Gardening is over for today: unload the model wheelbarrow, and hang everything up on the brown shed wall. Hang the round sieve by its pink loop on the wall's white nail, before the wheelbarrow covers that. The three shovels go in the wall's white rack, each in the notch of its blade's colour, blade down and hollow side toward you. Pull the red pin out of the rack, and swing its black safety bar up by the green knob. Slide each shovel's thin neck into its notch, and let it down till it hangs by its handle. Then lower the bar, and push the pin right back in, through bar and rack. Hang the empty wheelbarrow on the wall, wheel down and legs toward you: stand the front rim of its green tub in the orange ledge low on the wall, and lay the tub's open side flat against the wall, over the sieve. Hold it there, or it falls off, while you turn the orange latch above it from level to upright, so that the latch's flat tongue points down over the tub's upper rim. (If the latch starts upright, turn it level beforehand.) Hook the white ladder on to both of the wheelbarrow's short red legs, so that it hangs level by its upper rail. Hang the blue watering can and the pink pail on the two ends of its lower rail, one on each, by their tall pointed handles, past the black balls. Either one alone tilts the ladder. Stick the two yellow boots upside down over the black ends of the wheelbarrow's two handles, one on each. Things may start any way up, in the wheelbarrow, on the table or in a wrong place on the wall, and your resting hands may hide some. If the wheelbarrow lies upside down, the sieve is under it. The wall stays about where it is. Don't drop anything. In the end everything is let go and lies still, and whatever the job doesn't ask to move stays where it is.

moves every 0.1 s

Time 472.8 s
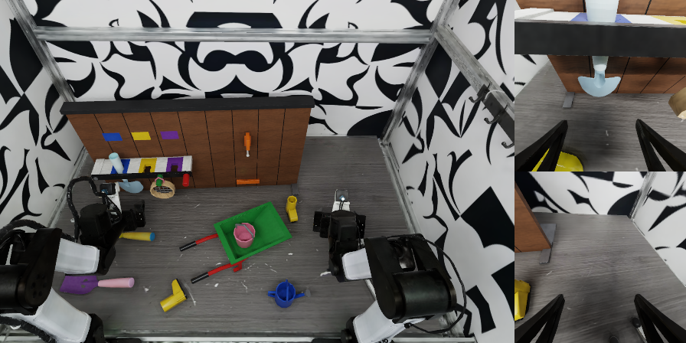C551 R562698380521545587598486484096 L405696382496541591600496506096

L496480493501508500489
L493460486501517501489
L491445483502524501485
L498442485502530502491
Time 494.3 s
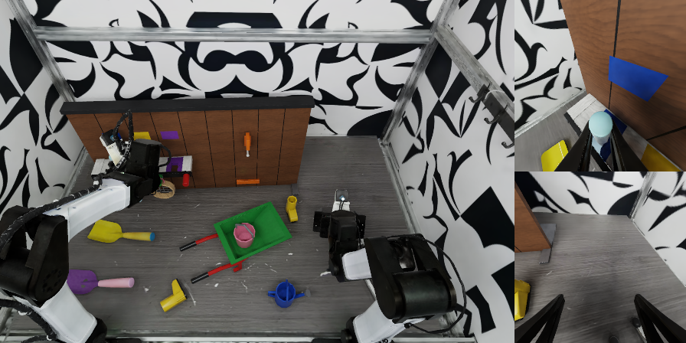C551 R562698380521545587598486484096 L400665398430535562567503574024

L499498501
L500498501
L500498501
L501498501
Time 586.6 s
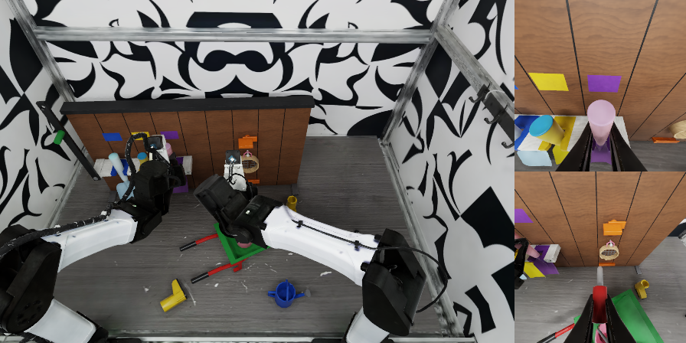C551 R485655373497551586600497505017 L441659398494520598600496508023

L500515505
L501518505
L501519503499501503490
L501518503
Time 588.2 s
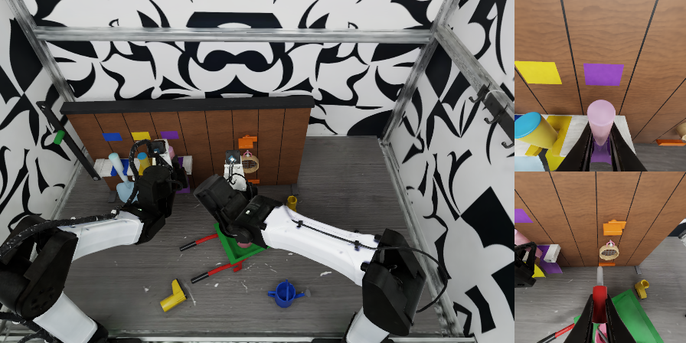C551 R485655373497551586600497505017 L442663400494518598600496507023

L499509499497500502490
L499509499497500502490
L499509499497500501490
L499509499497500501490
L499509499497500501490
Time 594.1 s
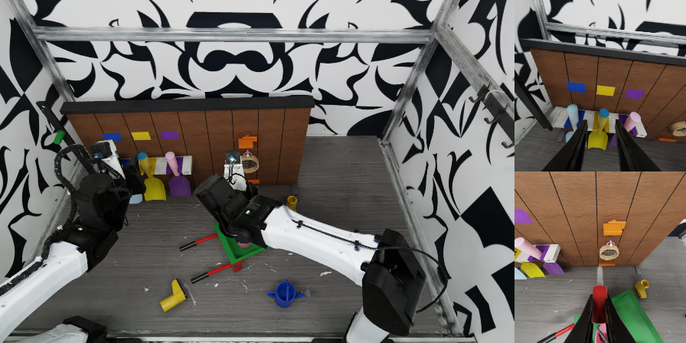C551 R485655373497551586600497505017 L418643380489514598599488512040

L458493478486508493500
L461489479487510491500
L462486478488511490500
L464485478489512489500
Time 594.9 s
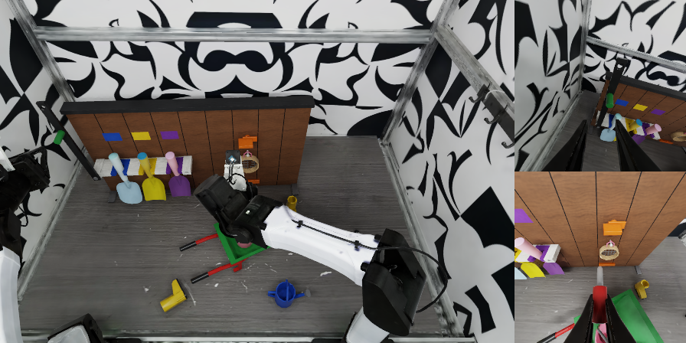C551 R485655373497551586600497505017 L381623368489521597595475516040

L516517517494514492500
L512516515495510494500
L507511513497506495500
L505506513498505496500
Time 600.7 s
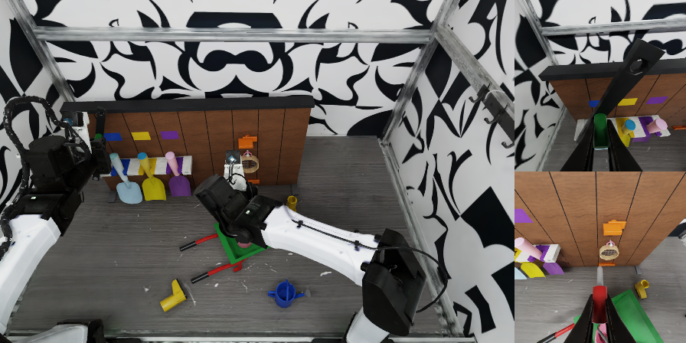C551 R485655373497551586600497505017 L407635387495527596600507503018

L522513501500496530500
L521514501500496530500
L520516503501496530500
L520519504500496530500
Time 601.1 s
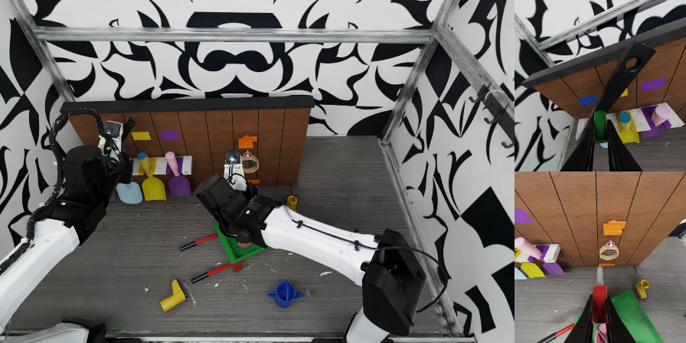C551 R485655373497551586600497505017 L416642387487526596594534503018

L519521505500496530500
L519522505500496530500
L517523505501497530500
L515524504501497529500
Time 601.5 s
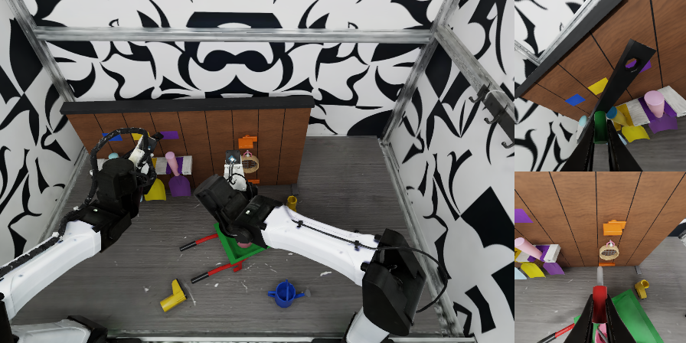C551 R485655373497551586600497505017 L424651388481523595581559502018

L513525504501497529500
L512526504501497529500
L511527503501497529500
L509528503501497529500
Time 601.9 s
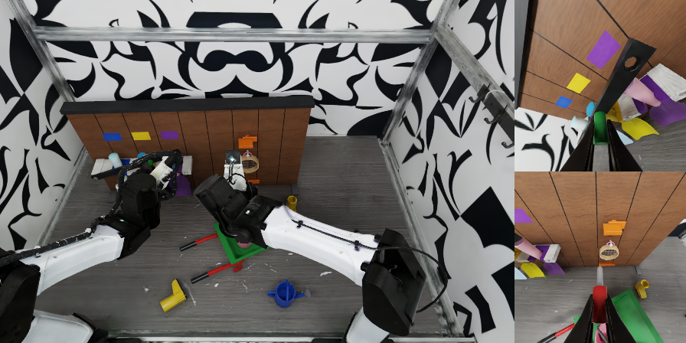C551 R485655373497551586600497505017 L428663388475518595561579501018

L507525502502498527500
L504520502502498524500
L502511501503498517500
L501506501503498514500
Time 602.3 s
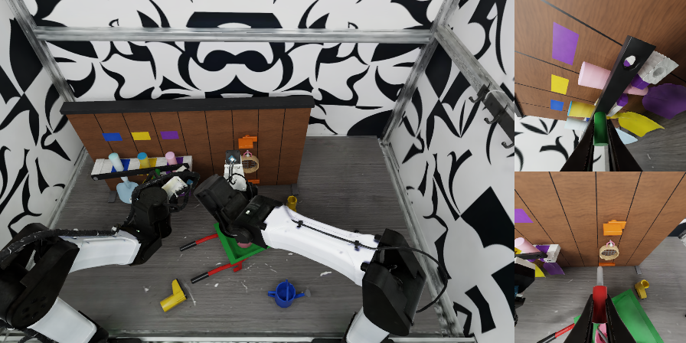C551 R485655373497551586600497505017 L430671389471512595542591501018

L501506501502499512500
L502510500501499512500
L501509500500499509500
L501510500499500508500
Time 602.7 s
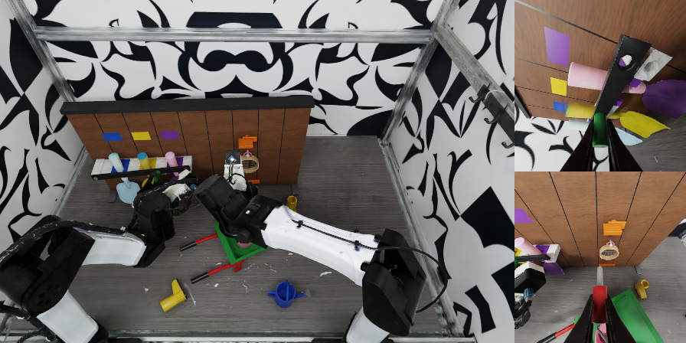C551 R485655373497551586600497505017 L430673389470508595533594503018

L501510500499500508500
L502512500499500508500
L502515499499500509500
L502514499498500508500
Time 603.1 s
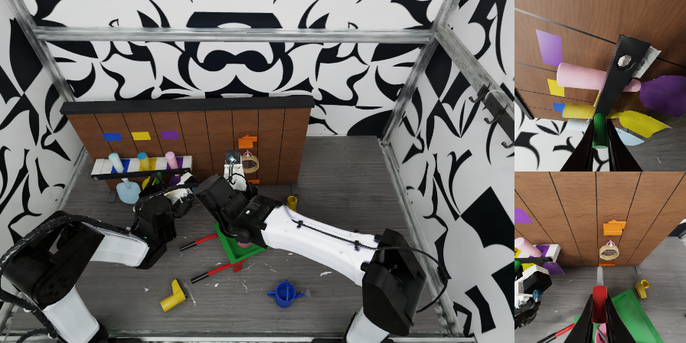C551 R485655373497551586600497505017 L430675389469506595528596503018

L501510499499500506500
L501506499499500504500
L501505499499500503500
L501506499498500503500
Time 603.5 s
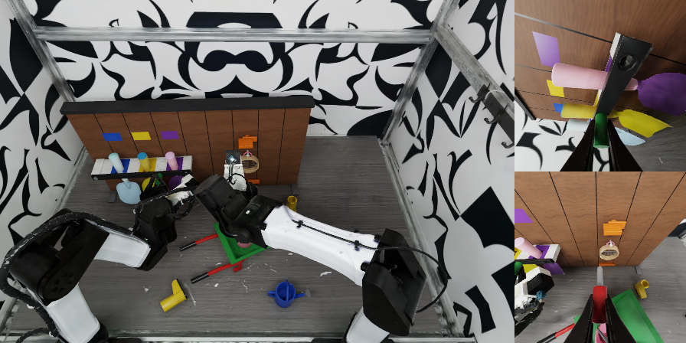C551 R485655373497551586600497505017 L429675389469504595525597504018

L501507499
L501507499
L501506499
L501505500
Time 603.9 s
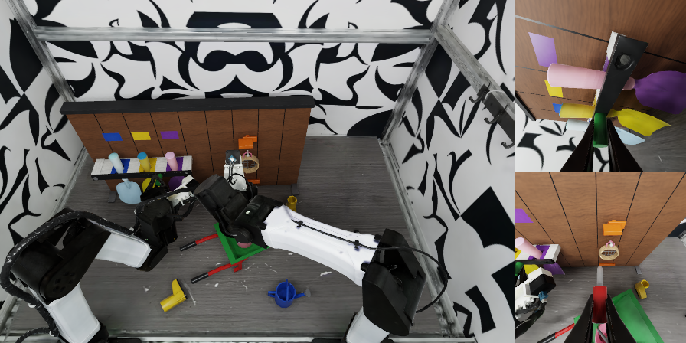C551 R485655373497551586600497505017 L430676389469505595524597503018

L501504500
L501503500
hold
hold
hold
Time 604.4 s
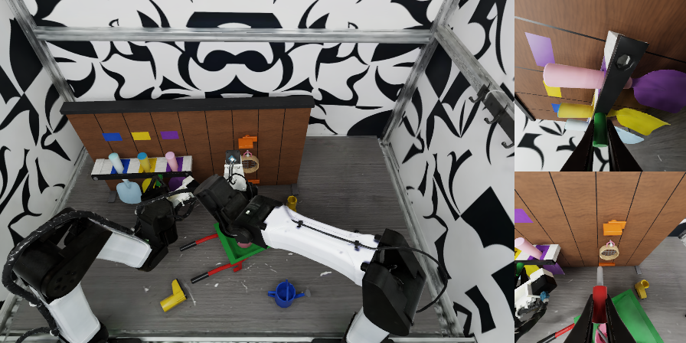C551 R485655373497551586600497505017 L430677389469505595523597502018

L501500500500500500519
L501500500500500500519
L500500500500500500510
hold
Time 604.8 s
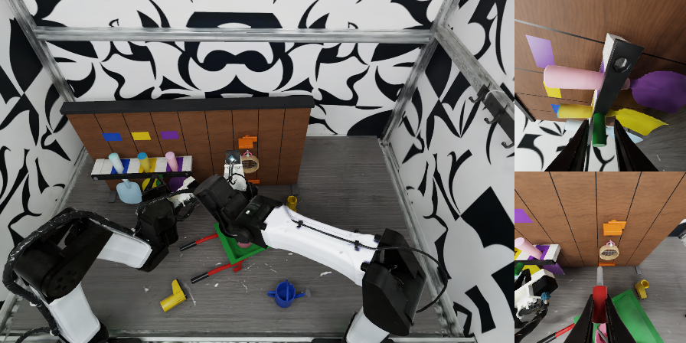C551 R485655373497551586600497505017 L430677389469505595523597502036

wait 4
L504499486
L509499472
L502496464496502497509
L493490464492504494509
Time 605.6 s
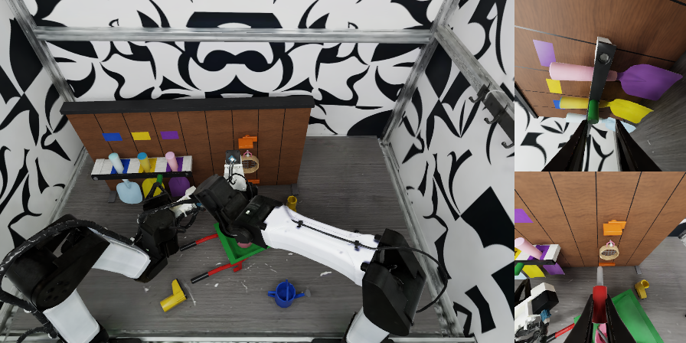C551 R485655373497551586600497505017 L432678381471508595522598498042

L481489470487503490512
L478494477482504487507
L479508480476504486509
L481519480472505486505
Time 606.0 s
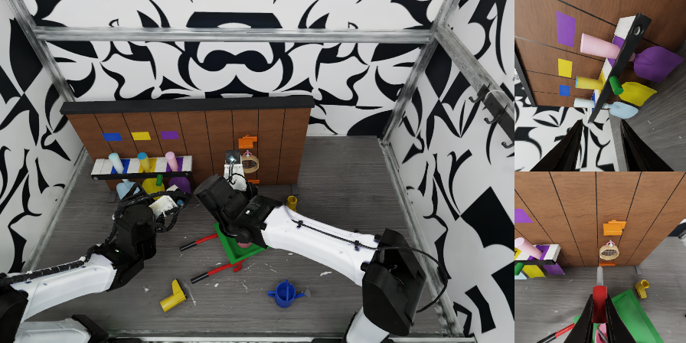C551 R485655373497551586600497505017 L424671373474521594534593488055

R487507498 L488519483474504486507
R474515496 L492516484477503485505
R464521496 L495513485480503485500
R468517496 L497509488485502488500
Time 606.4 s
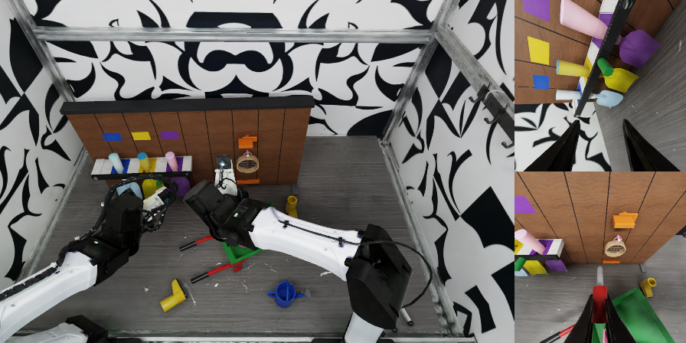C551 R479660372497552585600495507017 L420675369478543587544584469061

R469514496 L497503488488501487500
R469511498504502503490 L497499488489500486500
R461514497504502503490 L495495489489499485500
R469514497503501502490 L497492492493499487500
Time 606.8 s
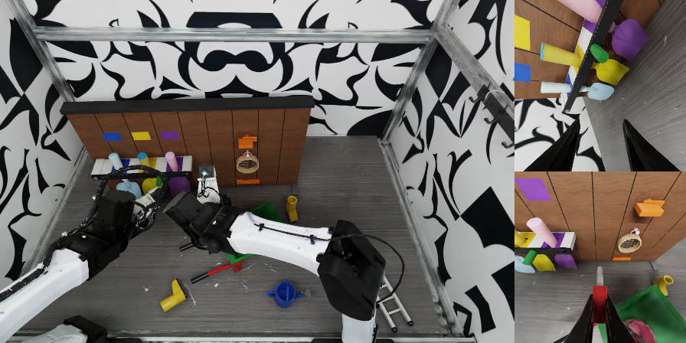C551 R469666370496552586600495507017 L417677366481555581552576460061

R469515497503501501490 L498493491492499487507
R469514497503502502490 L498495489491499486507
R461515497504501502490 L495493489491498484500
R469514496503501501490 L498491491494498487500
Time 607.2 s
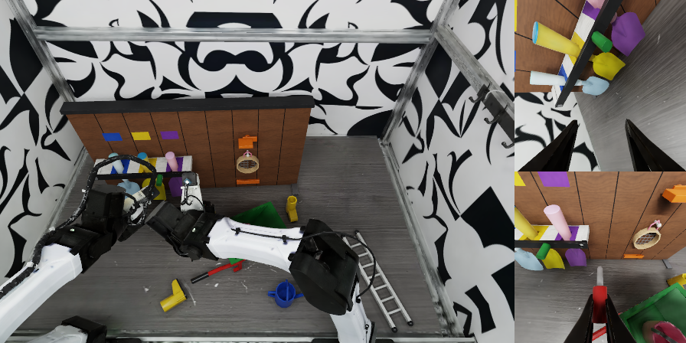C551 R459671369495550586600496508017 L414677364485564575561566456067

R472515505503501501490 L498492489492498484500
R472513516503502501490 L497492487490497482500
R477509517503502502490 L496491489492497484500
R486507524 L499492488492496483508
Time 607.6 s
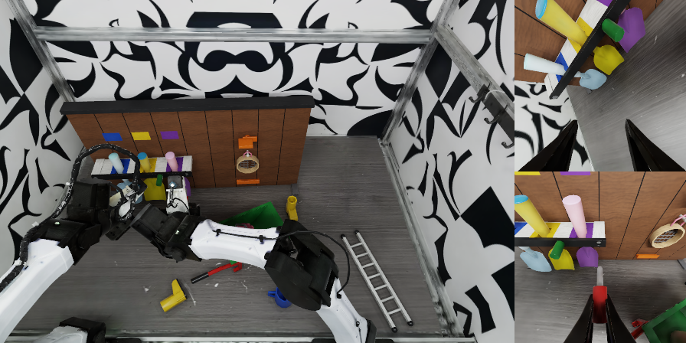C551 R450675372494549587600497508016 L411676361490572569570554454069

R496503528 L501495487491497484508
R497500534 L500494488491496484500
R496501528 L501494491494498487500
R495505515 L501495489492497484500
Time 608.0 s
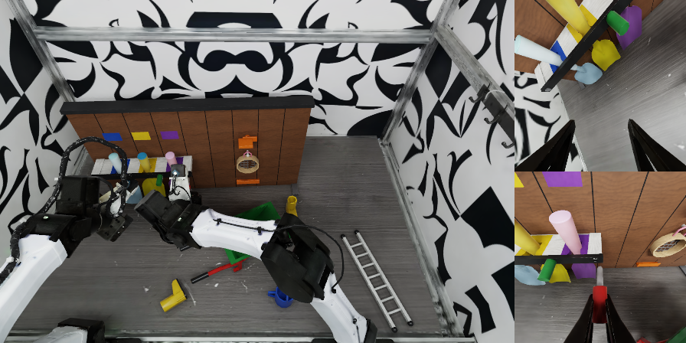C551 R451674381497547588600498505017 L410675359495578563578542454075

R494507505499498498490 L498495487490495481500
R493507501 L499493490492495484500
R494507500 L502492490492496483508
R494507500 L504494488492496483508
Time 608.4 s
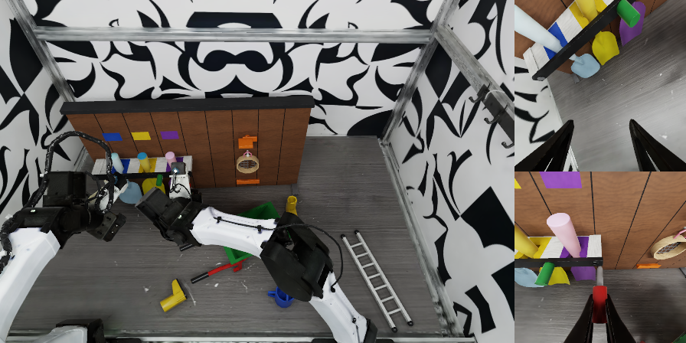C551 R451674382496547588600498505017 L407675357501583556586528457080

R495508500 L503494488492496483505
R495507500 L503493491494497487500
R497504499 L505493491495497486506
R498501499 L504493491494496486506
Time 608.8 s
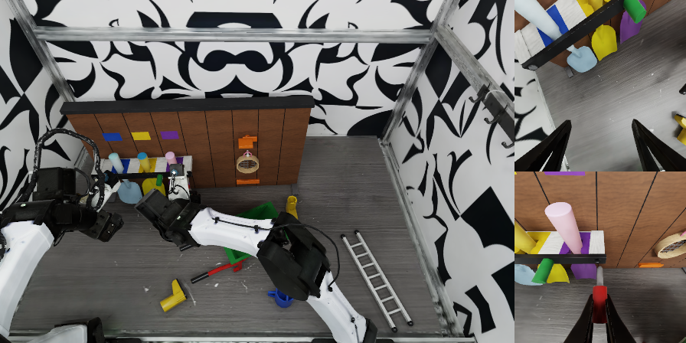C551 R450676382496548587600496506017 L406675355507586551590516460087

L502492490494495484500
L503491491495496486500
L506492493497498489500
L509492494498500492500
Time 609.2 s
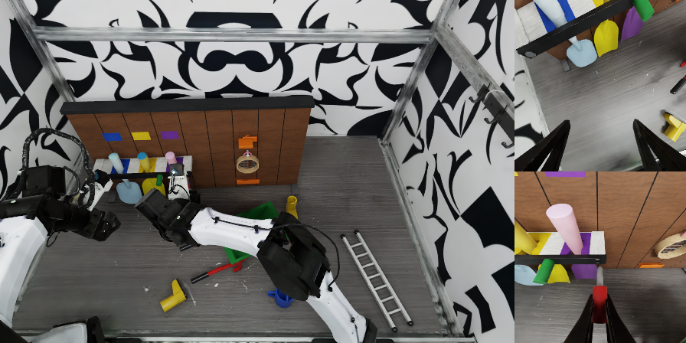C551 R450676382496548587600496506017 L404674353512587547593506464088

L508492496499500494500
L507491498500500495500
L506491498500500495500
L505493499500500496500
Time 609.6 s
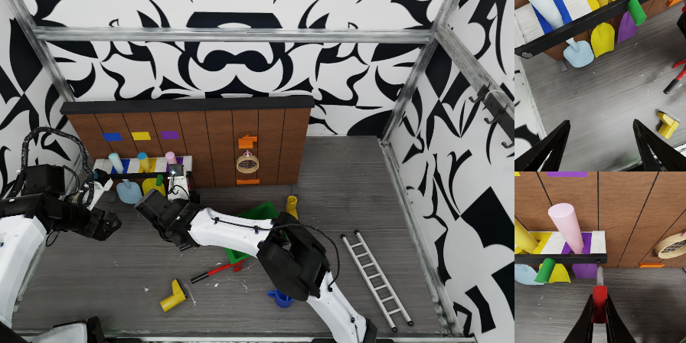C551 R449676382496548587600496507017 L406673353515587546593503464088

L503496498
L501499498
hold
hold
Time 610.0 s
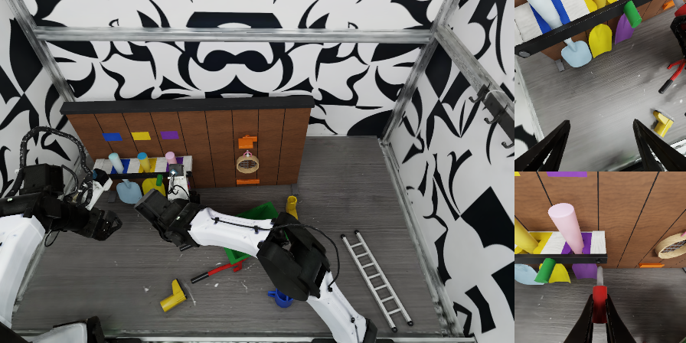C551 R449676382496548587600496507017 L406672352517587546593500464088

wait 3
R500499503
R498499506
R497499508
R498502508
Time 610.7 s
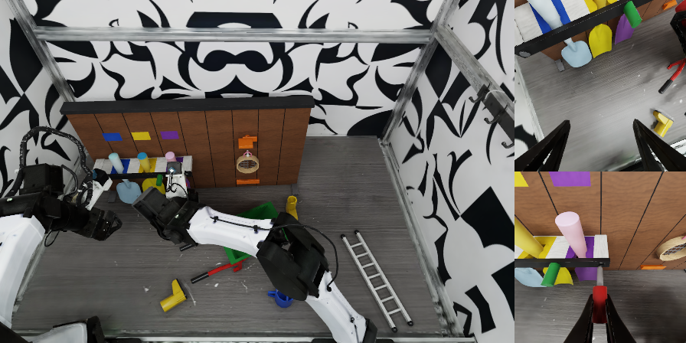C551 R448674382495547588600498507017 L406672352517587546593500464088

R501505506
R503506504
R503505503
R503504503
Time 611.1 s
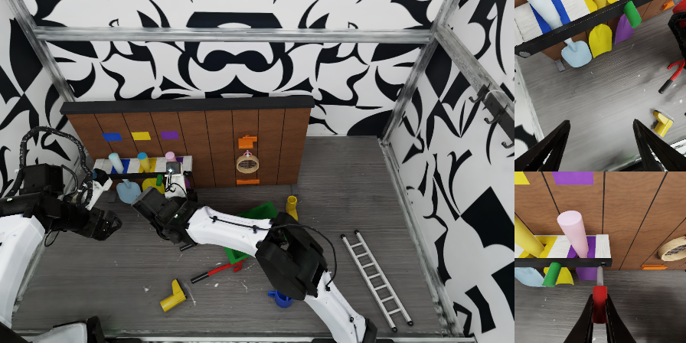C551 R447674383495548588600497507017 L406672352517587546593500464088

R502504503
R502504503
R502503502
R502500502
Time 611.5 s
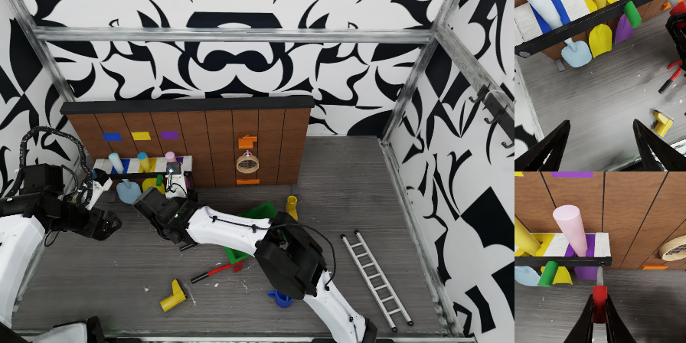C551 R448676383495548587600496507017 L406672352517587546593500464088

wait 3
R500499503
R500500506
R500500506
R500501507
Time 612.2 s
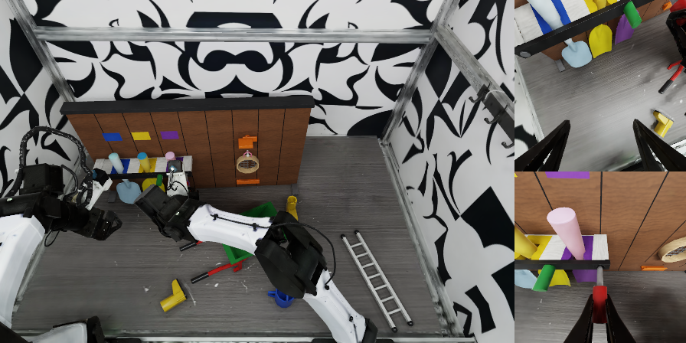C551 R448676385496549587600496507017 L406672352517587546593500464088

R498502507
R497502507
R496500508
R497501509
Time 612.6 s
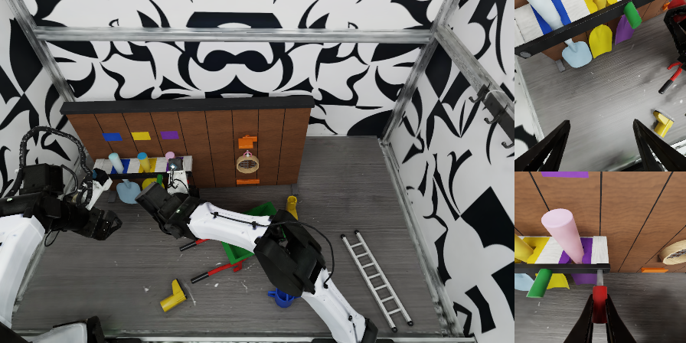C551 R448676387496549587600496507017 L406672352517587546593500464088

R497501508
R497500508
R496500508
R496500507
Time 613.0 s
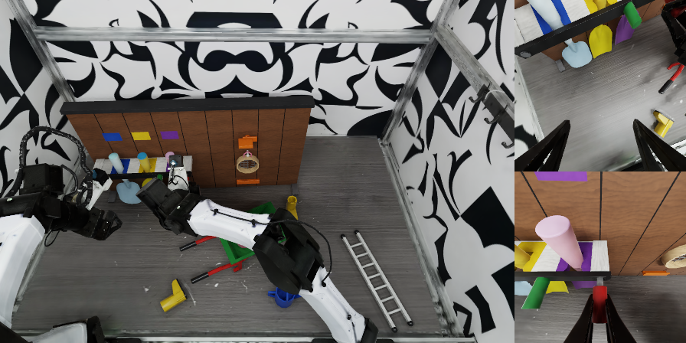C551 R448676389496548587600496507017 L406672352517587546593500464088

R496500506
R496500505
R496500503
R497500501
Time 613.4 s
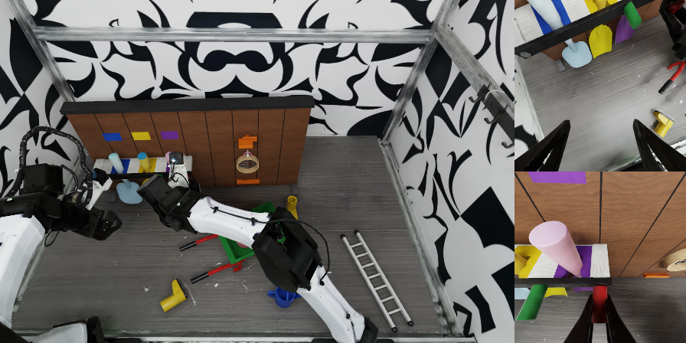C551 R448676391497548587600496506017 L406672352517587546593500464088

R497500500
R497500499
R497500499
R497500499
R497500500
R497500500
R497500500
R497500500
R498500500
hold
R499500502
R500500504
R500499503
R499499502
R499499502
R499499502
R499499502
R499499502
R499499502
R499499502
R499499502500500500518
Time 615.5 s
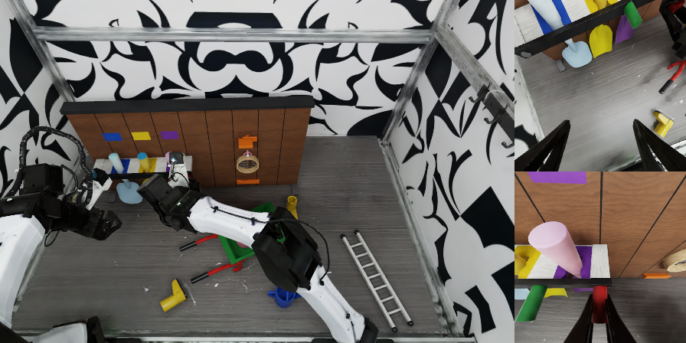C551 R448676391496549587600496507018 L406672352517587546593500464088

R499499502500500500518
R500499502500500500514
R504500501
R505500500
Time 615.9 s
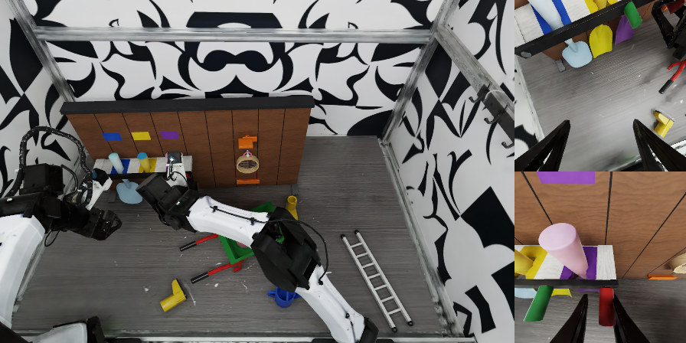C551 R446676392494549587600497509033 L406672352517587546593500464088

R505500500
R505500500
R505500500
R506493487
R506486474
R506484471
R509470465503499500500
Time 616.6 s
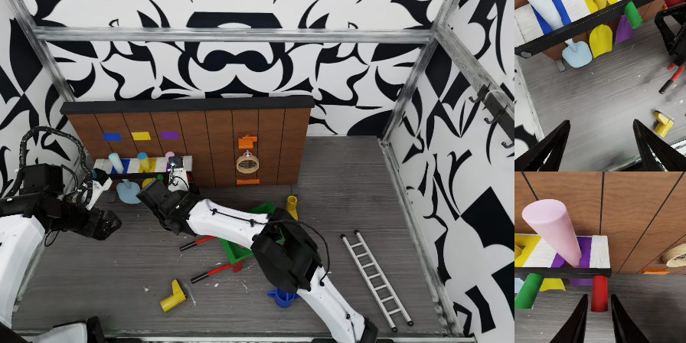C551 R448678388497550586599493507033 L406672352517587546593500464088

R512458463507497501500
R514459469507497501500
R518455477511494501500
R523456483514490499500
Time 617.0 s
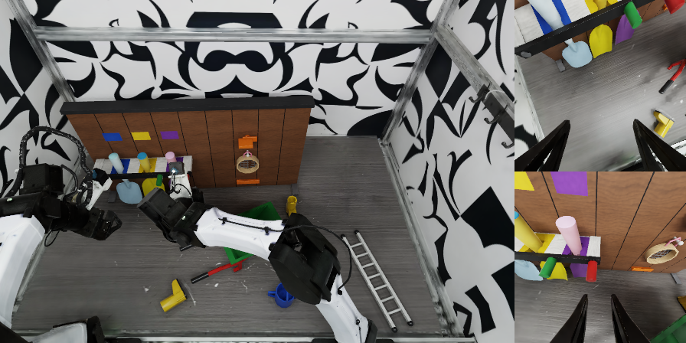C551 R454670379495546588599489512033 L406672352517587546593500464088

R524463486513490498500
R520458489515489499500 L515501499499500500500
R517455491516488500500 L530502497497500500500
R520458489516487499500 L540503496496500500500
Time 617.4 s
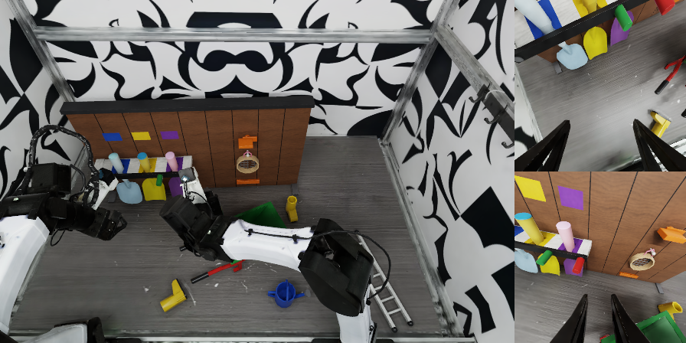C551 R462664374488537592596480521033 L412672352518587545592501461088

R520458489516487499500 L542506494495498500500
R520457490516486500500 L539508494495495500500
R519459489515486500500 L537508495495494500500
R520461488515485499500 L537508496496493500500
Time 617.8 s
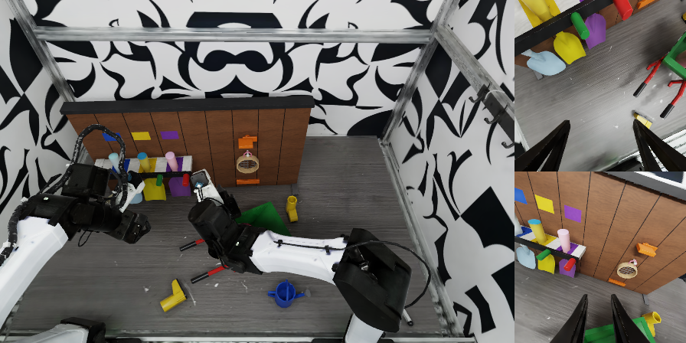C551 R471657370480527594592472528033 L427672350519589542591500458088

R520462487516484499500 L537509497496492501500
R520464487515484498500 L537509498496492501500
R519465486516484498500 L537508499497492501500
R518465485516484498500 L537505501499492501500
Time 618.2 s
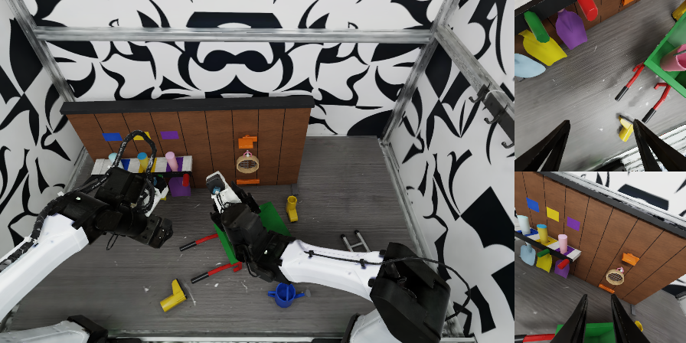C551 R480650367470517594586463534033 L441674347518591538591499459088

R518468484516484498500 L537505501499492501500
R519469483515483497505 L538505501500493501500
R519470483516483497505 L539506501500493501500
R518471482515483497500 L538506500501493502500
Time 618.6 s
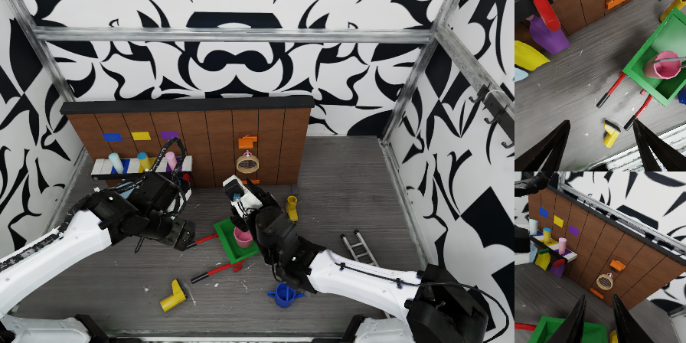C551 R489644364461508592580454538038 L455675346517591538591500459088

R518474481515482496500 L539506501502493501500
R517476480515481495500 L539506501502493501500
R517479479515481495500 L538506501503494501500
R515481478515481494500 L539506501503494500500
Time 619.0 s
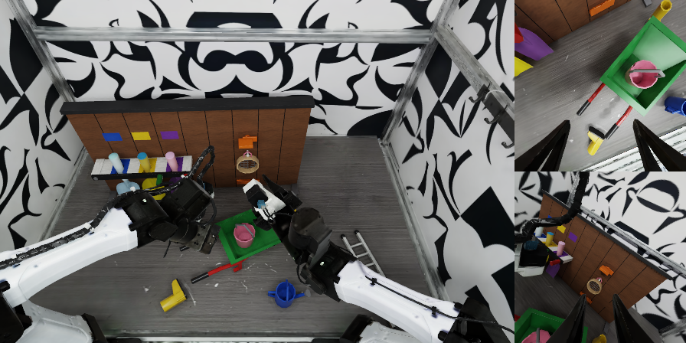C551 R498638360451499587574446540038 L468676345517590540592500460088

R515484476515480493500 L540506500504495500500
R514487476514480493500 L539507501504495500500
R514489475513480492500 L541508501504495500500
R513492474513479491500 L541510502504495500500
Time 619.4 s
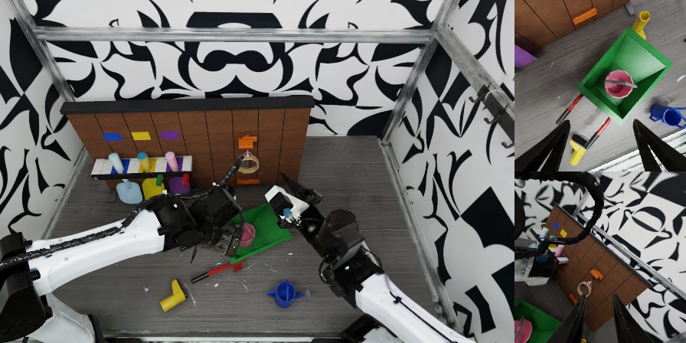C551 R508632357442490581566436539038 L482677344518589542592500461088

R511495474512479491500 L538510502504496499500
R512497473512478491500 L526519508503496500500
R510498472511477491500 L515526513503496501500
R508498472511478492500 L509529516502496502500
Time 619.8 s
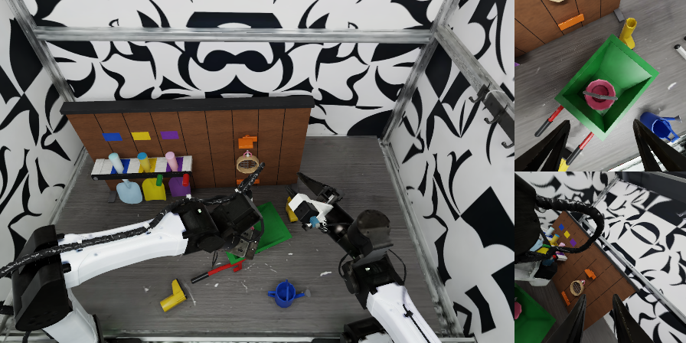C551 R517630354433486573557427538038 L492680345520587545592498462088

R499498473509480494500 L505526512502497502500
R497497474508482495500 L500520508501498503500
R499496476508484495500 L496516504501498503500
R503496479508487496500 L495515502500498504500
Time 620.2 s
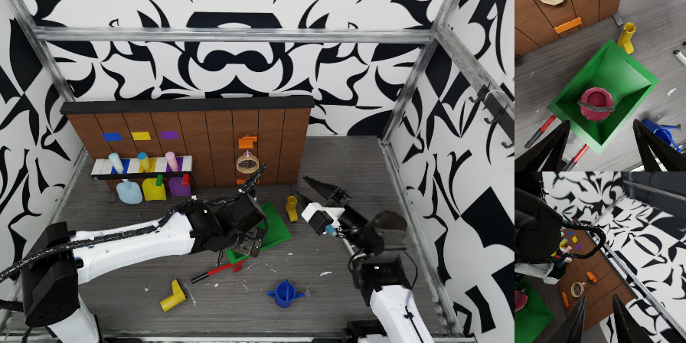C551 R520629350425485564549422539038 L494682347522586546593497462088

R502497481507488497500 L494515501500498505500
R500499482506488497500 L493516500500498505500
R500499483505489498500 L493516500500498505500
R500500484504490498500 L493515500499499505500
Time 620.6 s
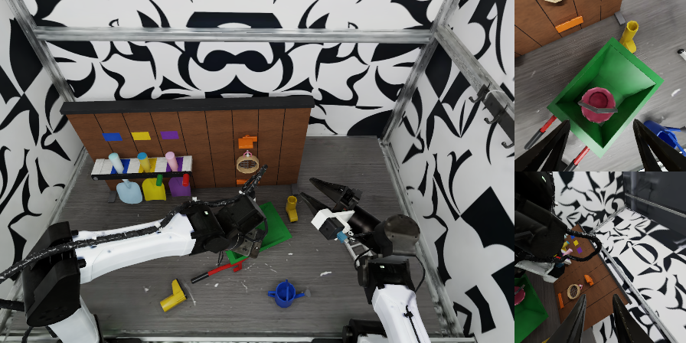C551 R522627347420482558544417535038 L493684348519586547593499463088

R501502486503490498500 L496510500499499503500
R499502487502492498500 L498504500
R497503489500493499500
R495504490499494499500
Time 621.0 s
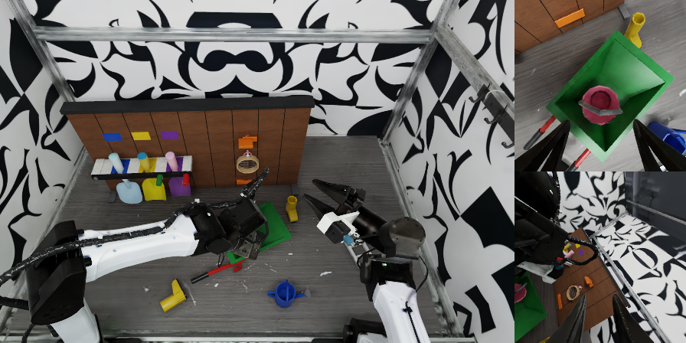C551 R523627345418482554541416535038 L493686348517587546593501464088

R496504492499496500500
R497504493498497500500
R497504494498497500500
R498505496498497500500
